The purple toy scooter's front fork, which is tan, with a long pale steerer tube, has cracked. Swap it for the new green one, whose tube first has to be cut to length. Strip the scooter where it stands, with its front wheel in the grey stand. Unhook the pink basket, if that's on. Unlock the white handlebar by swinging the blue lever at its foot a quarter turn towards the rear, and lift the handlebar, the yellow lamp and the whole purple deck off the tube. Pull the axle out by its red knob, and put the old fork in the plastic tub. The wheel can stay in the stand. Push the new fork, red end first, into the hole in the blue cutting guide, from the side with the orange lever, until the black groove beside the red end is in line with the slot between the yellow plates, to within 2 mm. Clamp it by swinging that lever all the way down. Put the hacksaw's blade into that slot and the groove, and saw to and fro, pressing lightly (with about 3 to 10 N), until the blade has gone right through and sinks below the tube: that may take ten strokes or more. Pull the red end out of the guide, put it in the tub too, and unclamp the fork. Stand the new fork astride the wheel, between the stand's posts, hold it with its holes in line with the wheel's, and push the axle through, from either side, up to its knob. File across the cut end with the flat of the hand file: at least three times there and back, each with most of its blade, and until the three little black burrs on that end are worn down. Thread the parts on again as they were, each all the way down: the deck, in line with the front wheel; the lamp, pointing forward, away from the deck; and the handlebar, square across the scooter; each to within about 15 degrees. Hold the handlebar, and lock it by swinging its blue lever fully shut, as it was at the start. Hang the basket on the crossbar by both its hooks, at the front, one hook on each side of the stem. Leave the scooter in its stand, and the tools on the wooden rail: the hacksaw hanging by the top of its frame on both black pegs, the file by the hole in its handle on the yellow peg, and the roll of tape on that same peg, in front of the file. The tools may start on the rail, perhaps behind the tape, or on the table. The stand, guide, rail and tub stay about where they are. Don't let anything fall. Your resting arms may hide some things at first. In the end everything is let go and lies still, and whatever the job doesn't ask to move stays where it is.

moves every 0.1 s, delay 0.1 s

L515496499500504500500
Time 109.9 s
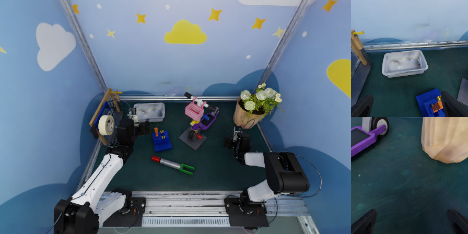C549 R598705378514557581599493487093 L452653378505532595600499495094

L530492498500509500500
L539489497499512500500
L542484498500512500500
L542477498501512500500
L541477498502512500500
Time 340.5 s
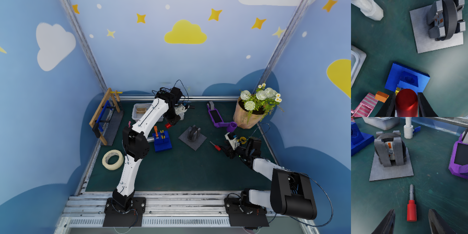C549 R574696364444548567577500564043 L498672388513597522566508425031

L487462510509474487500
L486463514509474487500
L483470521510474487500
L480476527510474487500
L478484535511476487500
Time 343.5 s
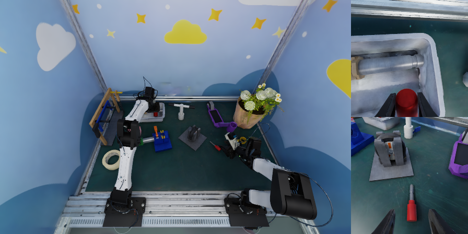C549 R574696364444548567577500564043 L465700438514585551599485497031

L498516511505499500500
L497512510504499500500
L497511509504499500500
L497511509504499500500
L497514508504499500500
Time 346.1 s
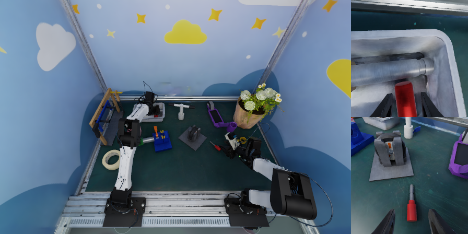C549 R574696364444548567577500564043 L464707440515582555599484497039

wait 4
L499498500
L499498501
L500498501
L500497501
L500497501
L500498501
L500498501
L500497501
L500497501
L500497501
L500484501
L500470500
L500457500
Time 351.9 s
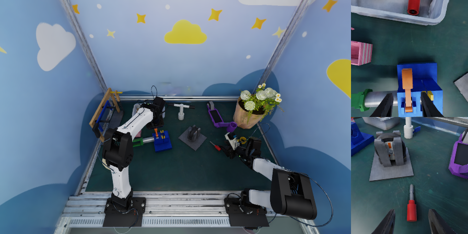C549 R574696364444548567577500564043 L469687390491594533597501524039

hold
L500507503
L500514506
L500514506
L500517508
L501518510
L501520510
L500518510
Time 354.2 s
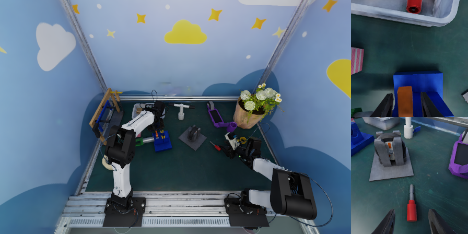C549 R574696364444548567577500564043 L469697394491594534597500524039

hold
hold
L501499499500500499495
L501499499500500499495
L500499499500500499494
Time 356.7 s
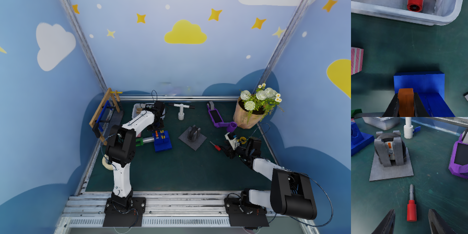C549 R574696364444548567577500564043 L469697394491594533597501524018

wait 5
L500493501506500501500
L500488501510500502500
L500484500515500503500
L500479499519500504500
L500476498521499504500
L501473496521499505500
L502470491524500505500
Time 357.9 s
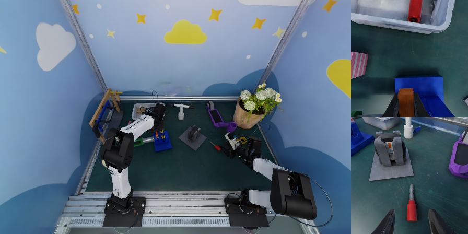C549 R574696364444548567577500564043 L469693394486585552597501524018

L502468487527500506500
L503471484528500506500
L503476483527499507500
L503484484526499507500
L503487485523499506500
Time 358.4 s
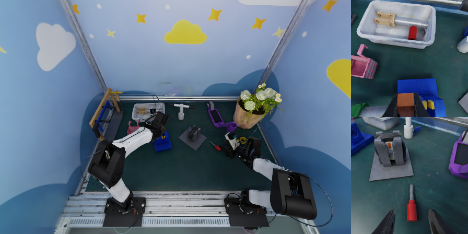C549 R574696364444548567577500564043 L470683388481562576597500524018

L502489486520499505500
L501492490514499503500
L501494491512499503500
L501494490512500502500
L502494488513500502500
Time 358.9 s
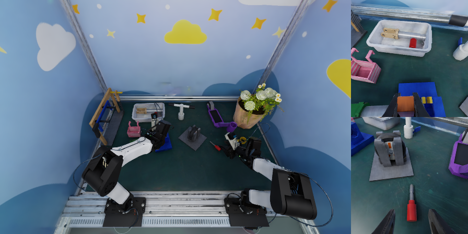C549 R574696364444548567577500564043 L471681385478550584597501525018

L502494487513500502500
L502495487513500503500
L501495489511500502500
L501496492508500502500
L500497494505500501500
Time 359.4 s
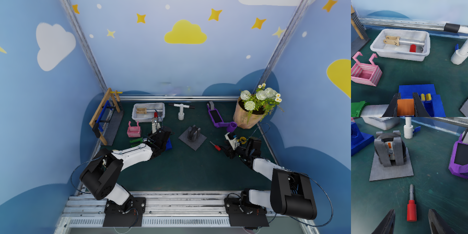C549 R574696364444548567577500564043 L471680382477540589597501525018

L500497495504500500500
L500497495504500500500
L500497495504500500500
L500497495503500500500
L500497495
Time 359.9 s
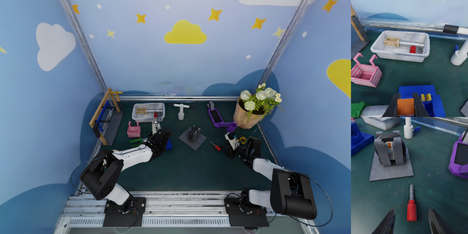C549 R574696364444548567577500564043 L471680382477538589597501525018

L500497495
L500497495
L500497495
L500497495
L500497495
L500497495
L500497495502500500532
L500497495502500500532
L497499497501499500519
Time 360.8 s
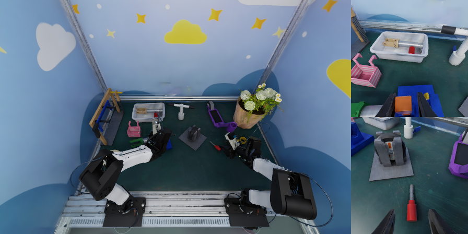C549 R574696364444548567577500564043 L474678381480537591597499522048

L493505500
L493508500498498501500
L494507501
L496506501
L499504501
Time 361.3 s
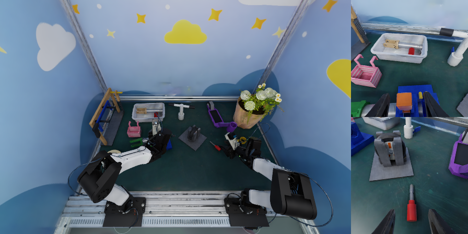C549 R574696364444548567577500564043 L472678381478536591597500524049

L501504500
L501504500
L501504500
L501503500
hold
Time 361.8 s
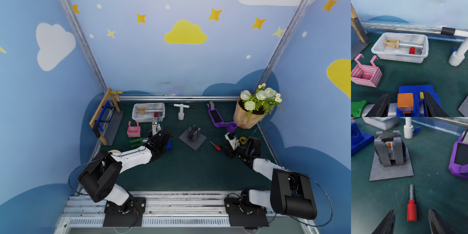C549 R574696364444548567577500564043 L472679381478537590597500524049

hold
hold
L504495486
L506490473
L502489465499502505500
L495489463498505509500
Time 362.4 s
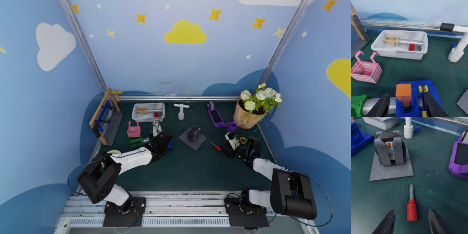C549 R574696364444548567577500564043 L475678375480538590598501521049

L485498470496507516500
L482505476494509521500
L484507481493512524500
L487506484493514525500
L490505487493516524500
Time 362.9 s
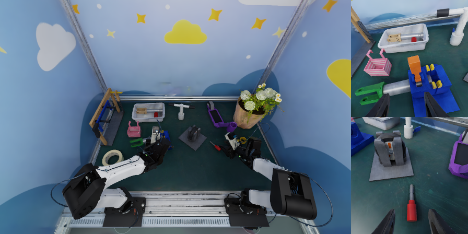C549 R574696364444548567577500564043 L469680365481540590596526508049

L491505489492517524500
L493506490492517524500
L494507491491517524500
L495508492491518523500
L494509493491518523500
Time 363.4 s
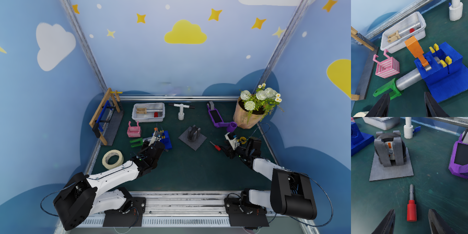C549 R574696364444548567577500564043 L465684362485545588585552488049

L495508493491518523505
L497508494492519523505
L497508496492519523500
L497508497492519523500
L498508499492519523500
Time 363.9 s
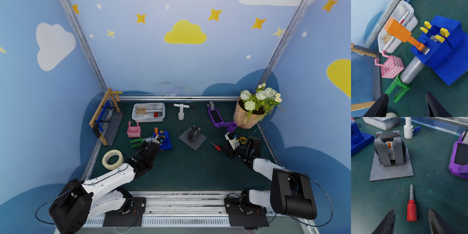C549 R574696364444548567577500564043 L461688360487551585563571467053

L499507500492519523500
L500507501492519523500
L500508502492519523500
L501509504492519523500
L501509506491519522500
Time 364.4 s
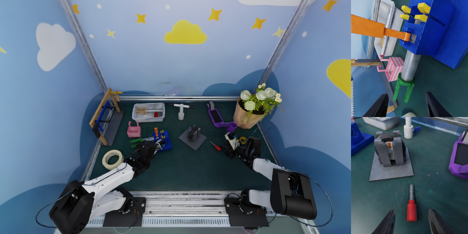C549 R574696364444548567577500564043 L459692361488556582536580452053

L503507509494516516500
L505503511497512510500
L508498513500509504500
L509495514503507501500
L509492516504505499500
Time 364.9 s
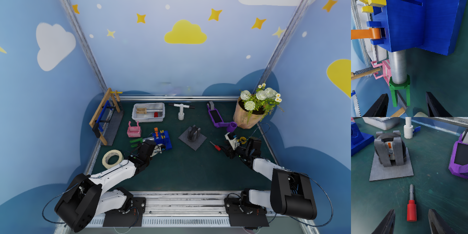C549 R574696364444548567577500564043 L457698362487562578516579440053

L509491516504505498500
L508491515504504498500
L509489514505504497500
L510487512505504497500
L510486511505503496500
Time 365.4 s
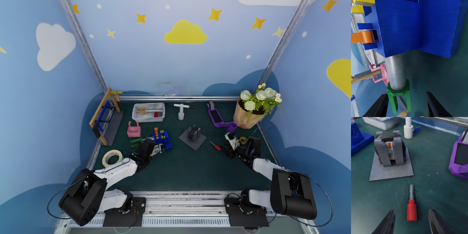C549 R574696364444548567577500564043 L457700364487562577513578439053

L509486510505503496500
L508486509505502496500
L508486509505502497500
L507487508504502497500
L505491506503501498500
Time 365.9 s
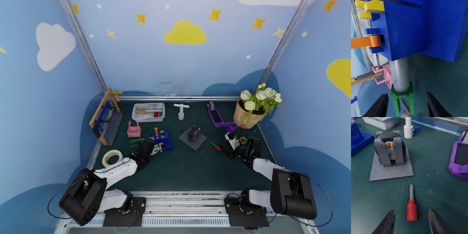C549 R574696364444548567577500564043 L459697365489560579514580441053

L503495503
L501498500
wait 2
L500503503
L500506508500501499500
L499508511
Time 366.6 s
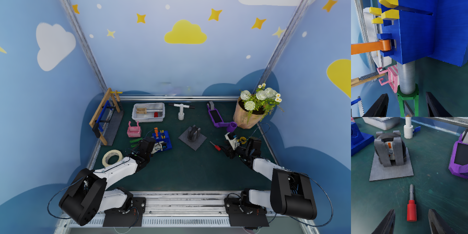C549 R574696364444548567577500564043 L459696367490559580515581443053

L498510513
L500510514500501499500
L501509515
L502506511
L501505510501501498500
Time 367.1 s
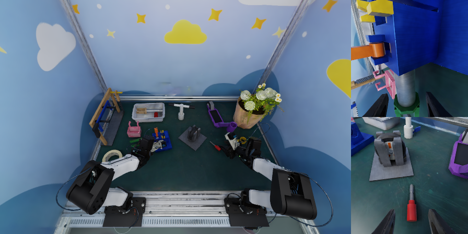C549 R574696364444548567577500564043 L458701371491560580515580442053

L501505509
L499507510
L500507509
L500507509499501499500
L500507509
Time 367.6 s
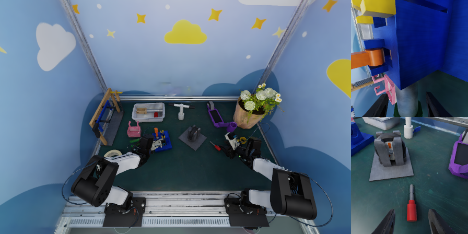C549 R574696364444548567577500564043 L458702375492559580516580442053

L500507507
L500506504
L500504502
L500503501
L499504500
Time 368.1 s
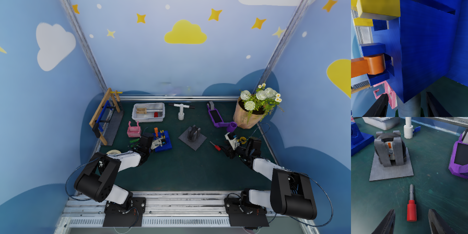C549 R574696364444548567577500564043 L459702376493559580516580442053

L499505500
L499504500
L499504499
hold
hold
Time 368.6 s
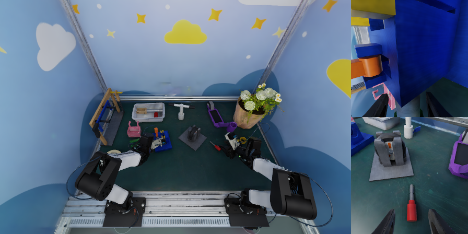C549 R574696364444548567577500564043 L459703377493560580516580442052

hold
L500501499500500500495
L500501499500500500495
L500501499500500500495
L499502499499500500495
L499502499499500500495
L499502499499500500495
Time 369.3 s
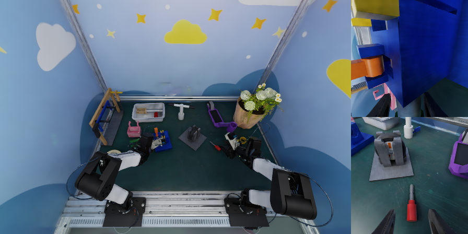C549 R574696364444548567577500564043 L458703377493560580517580442044

L500502499499500500495
L500502498499500500495
L500501499499500500495
L500501499500500500495
L500501499500500500495
